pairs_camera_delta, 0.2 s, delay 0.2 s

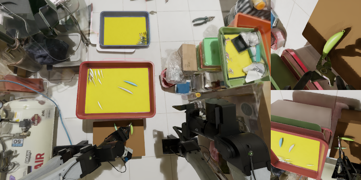R 173 119 503, -46 -6 88, 6 99 9, 92. L -59 227 638, 46 -18 87, -65 59 47, 62. Camera 912, 3 -17 -98

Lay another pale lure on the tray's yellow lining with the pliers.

R: position x=+0 y=+0 z=+0 rotation rx=+0.1 ry=+0.0 rz=-0.1 | L: position x=-1 y=-1 z=-5 rotation rx=+0.1 ry=+0.4 rz=-0.1 grip=-3
